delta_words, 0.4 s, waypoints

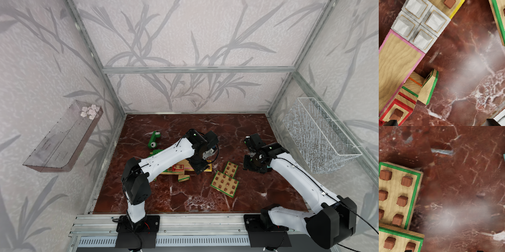R 305 741 341, 6 97 21, 97 -1 -23, 51. L 28 718 340, 2 100 8, 57 6 -82, 68. Camera 886, -1 77 64, 100 1 0

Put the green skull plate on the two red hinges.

R right 86 up 45 away 44 tipaway 8 ccw 9 tipright 1 close 1 L right 135 down 32 near 40 tipaway 2 ccw 25 tipright 7 close 1
